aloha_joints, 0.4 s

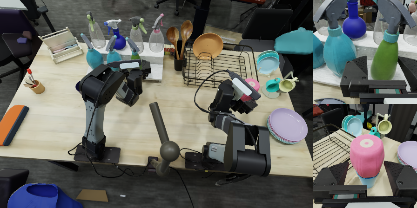R joints -4 69 16 35 45 13, 305 -407 148, 61 -75 -24, -77 -63 1, 92. L joints -26 116 41 68 -37 -4, 482 133 116, 98 18 -10, 18 -98 0, 77. Camera -186 -20 849, 49 2 -87, 7 -100 1
[-0.462, 2.027, 0.721, 1.195, -0.641, -0.075, 0.82, -0.074, 1.212, 0.272, 0.610, 0.785, 0.223, 0.99]

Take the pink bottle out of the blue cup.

[-0.594, 1.705, 0.487, 0.893, -0.744, -0.040, 0.65, -0.168, 1.341, 0.308, 0.746, 0.701, 0.192, 1.00]
